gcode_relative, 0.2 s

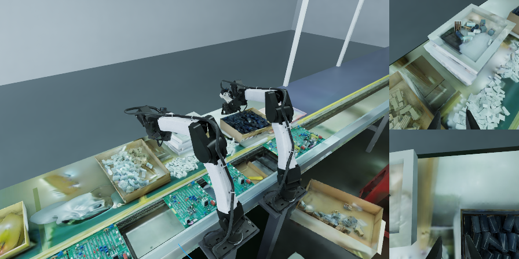R 550 -277 141, 65 1 -76, -5 -100 -6, 25. L 498 155 187, 54 -52 -67, -70 -72 0, 27. Camera -310 550 824, 67 -48 -56, -58 -82 0

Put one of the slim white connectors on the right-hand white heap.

T1 G91 G1 X22.8 Y52.2 Z1.8 A-2.3 B-3.6 C11.4 S23.4
T2 G91 G1 X0.0 Y0.0 Z0.0 A0.0 B0.0 C0.0 S27.2
